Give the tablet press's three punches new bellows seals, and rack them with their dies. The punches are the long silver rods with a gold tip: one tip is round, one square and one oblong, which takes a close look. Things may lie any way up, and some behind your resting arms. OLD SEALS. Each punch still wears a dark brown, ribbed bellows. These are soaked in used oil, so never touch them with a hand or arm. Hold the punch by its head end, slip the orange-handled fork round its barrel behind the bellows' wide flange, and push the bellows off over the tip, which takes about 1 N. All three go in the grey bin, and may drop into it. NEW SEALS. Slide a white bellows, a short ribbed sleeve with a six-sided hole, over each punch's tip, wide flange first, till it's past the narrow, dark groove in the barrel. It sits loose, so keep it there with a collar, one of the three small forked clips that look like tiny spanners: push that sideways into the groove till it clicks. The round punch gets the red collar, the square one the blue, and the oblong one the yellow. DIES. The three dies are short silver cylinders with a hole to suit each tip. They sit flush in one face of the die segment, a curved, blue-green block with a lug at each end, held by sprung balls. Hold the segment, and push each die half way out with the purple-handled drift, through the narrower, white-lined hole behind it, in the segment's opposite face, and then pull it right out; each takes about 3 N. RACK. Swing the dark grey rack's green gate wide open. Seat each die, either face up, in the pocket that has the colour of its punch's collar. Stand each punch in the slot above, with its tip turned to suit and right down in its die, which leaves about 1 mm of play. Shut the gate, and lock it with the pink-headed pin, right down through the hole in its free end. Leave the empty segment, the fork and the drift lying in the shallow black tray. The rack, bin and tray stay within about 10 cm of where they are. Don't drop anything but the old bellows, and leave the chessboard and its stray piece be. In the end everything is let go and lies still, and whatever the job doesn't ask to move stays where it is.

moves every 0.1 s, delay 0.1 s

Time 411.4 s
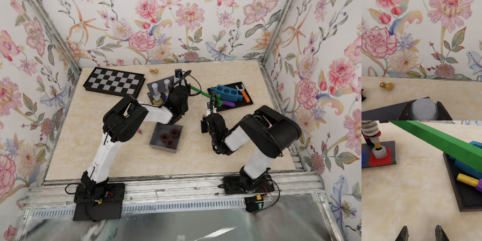C558 R526697378485544588599501517030 L490668418493499600600499507027

L502511501
L502511501498500502490
L502510502
L502506502
L502505501
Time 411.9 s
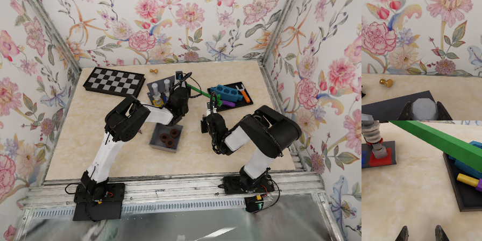C558 R526697378485544588599501517030 L491671418493500600600500507027

L501503501
L501503501
L501502501
L501502501
L501502500
L500503500
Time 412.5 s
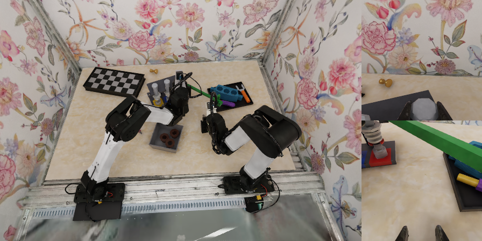C558 R526697378485544588599501517030 L491672418493500600600500507027

L500502500
L500502500
hold
hold
R503482494506500503500 L500501500500500500514
R507464489511500507500 L500501500500500500511
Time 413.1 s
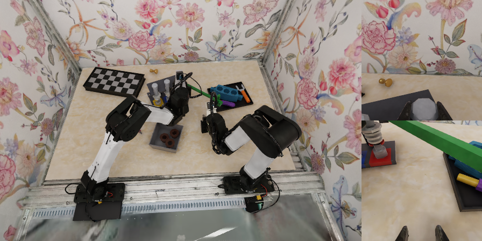C558 R526696378485544588599501517030 L491672418493500600600501507027

R512450479515499509491 L500501500500500500510
R514444474517498510491 L500503499
R514449478513497505495 L502501485498502502500
R513456485508496500500 L504498472497504503500
R511469499497496491500 L508502459492510505500
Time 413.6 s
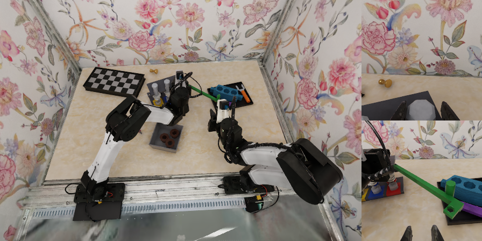C558 R532673371480519596598512518021 L491673418493501600600501507038

R507481508488496485500 L514496450490515504500
R503487514479494481500 L497494449483517501500
R502497512473493480500 L475501450475516500500
R503502509468492480494 L455514454468512498500
R502504506466491481494 L445523458463509496500
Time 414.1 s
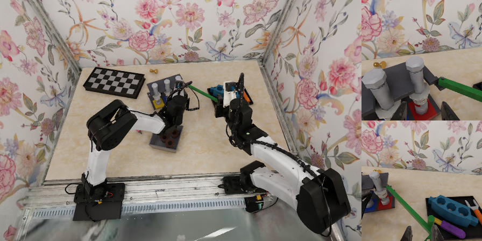C558 R537656378484527595599500516020 L490673399511520597599505488038

R502503504464490483494 L443534458458504494500
R503499501464489485500 L442542454455501493500
R503496500463489488500 L443543449452496491500
R503495499463489490500 L442543444450491490500
R502496502465489493500 L442540442448485488500
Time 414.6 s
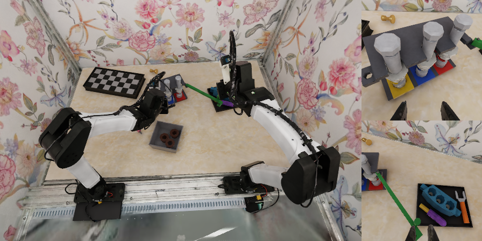C558 R539647387488560579596488524013 L469678388518557580598485488038

R502496504467490496500 L442536440446480488500
R499514516469492497500 L445529443446474487500
R496528526470493498500 L449519447447470487500
R490558523470494498494 L454512459453468488500
R487577516470495498494 L458512468457469491500
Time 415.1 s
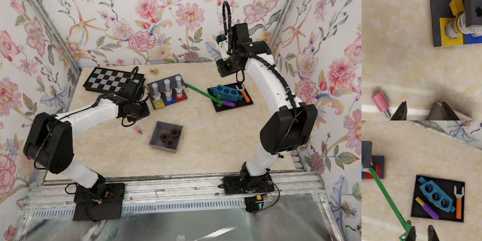C558 R540646402489582556594490533011 L448686375516590541590470531038

R488574505474496499491 L469525473462476496500
R489559506479496500495 L480535474467483500500
R490538502486497501500 L490527474476491501500
R490527497489497501500 L495514478485496501500
R491525491489498501500 L497501483492498501500
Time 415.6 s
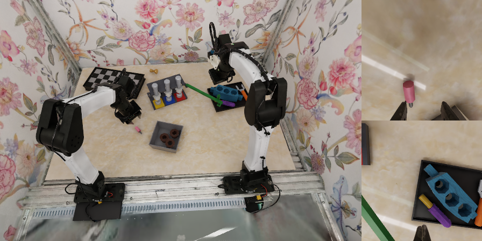C558 R538672409493595531593495537000 L438696371515598511576482562038

R491527490489498501500 L497497487495499501500
R490532490488499501500 L496497488495499501500
R490533491488499501500 L496498488496499501500
R485525484491499501500 L497498490496499501500
R481516477493500502500 L497498493
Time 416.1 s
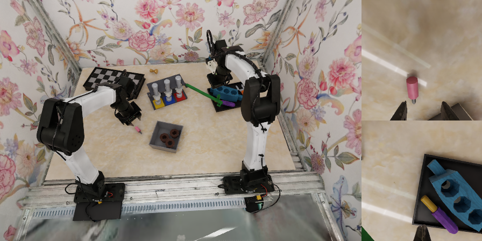C558 R538682409494597523593496537000 L438696370515599507576484564038

R475508466494499502500 L498497495
R471500460495498502500 L499497498
R466490458497496502500 L500497500
R463488458497495501500 L500498502
R458491461496494501500
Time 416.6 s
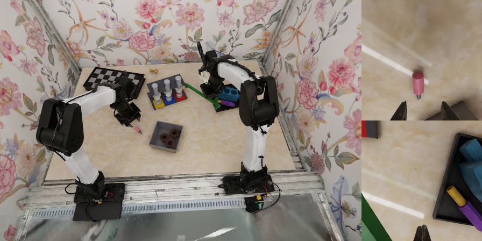C558 R528687397494598517591499541000 L438695368514599505575486564038

R456496463495494500500
R449496478499493502500
R444494489503493504500
R446491497509493507500
R449491503514494510500
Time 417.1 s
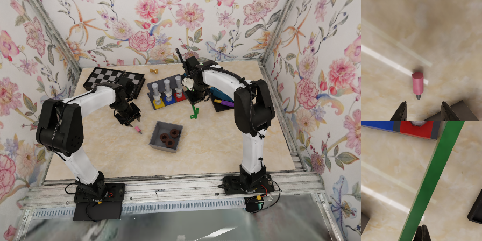C558 R509684389490598519585499552000 L438695368514599505575486564038

R457493504515495512500
R462491504517495513500
R464484508518495514500
R462479512520494516500
R464480513519494515500
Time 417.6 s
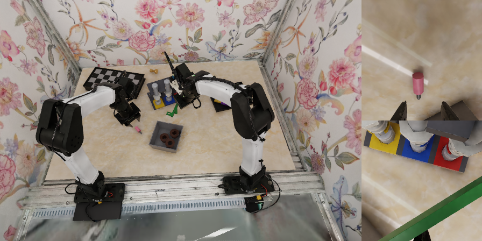C558 R495685390477591534581499558000 L438695368514599505575486564038

R466483513518494515500
R469484512516493514500
R471483512515493513500
R474483513513493512500
R475484514512492511500
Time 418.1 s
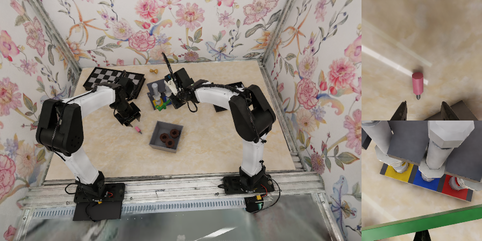C558 R487685394464580548579499561000 L438695368514599505575486564038

R476489515509492509500
R477498515506492507500
R479503516503493505500
R480501517502493504500
R484495513502495503500
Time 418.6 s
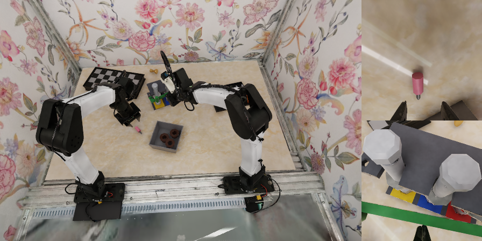C558 R481684399456573552576499565000 L438695368514599505575486564038

R489492508502496503500
R491493503501497503500
R492495502500497503500
R492495502500497503500
R493495502500497503500
